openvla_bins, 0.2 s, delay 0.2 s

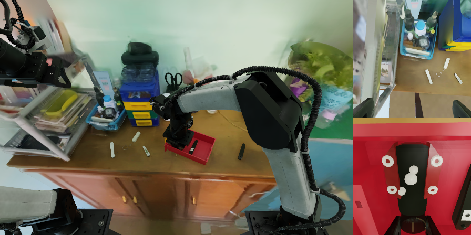R 8 120 625, 1 70 72, 90 30 -31, 29. L -349 -92 420, 2 27 96, 100 0 -3, 94. Camera 555, -1 -69 -72

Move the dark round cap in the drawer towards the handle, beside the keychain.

128 129 129 129 129 127 119 128 128 128 128 128 128 255
